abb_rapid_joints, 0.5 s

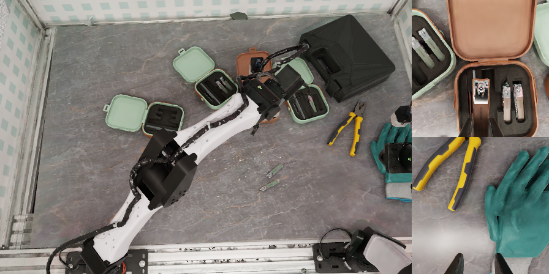R joints -28 66 48 -53 -10 -28, 222 -393 101, 34 1 -94, 0 -100 0, 30. L joints -51 139 125 -54 -22 -46, 402 -84 67, 52 -2 -86, 0 -100 2, 16. Camera -20 47 880, 37 1 -93, -3 -100 -2
T_ROB_R: MoveAbsJ [-28.4,66.2,47.6,-53.0,-10.2,-27.6], vmax, fine, tool0;
T_ROB_R: g_MoveTo 30.2;
T_ROB_L: MoveAbsJ [-50.8,139.3,124.6,-53.6,-22.4,-46.4], vmax, fine, tool0;
T_ROB_L: g_MoveTo 16.0;

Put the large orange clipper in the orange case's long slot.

T_ROB_L: MoveAbsJ [-51.8,148.1,137.8,-60.0,-26.0,-50.7], vmax, fine, tool0;
T_ROB_L: g_MoveTo 1.5;
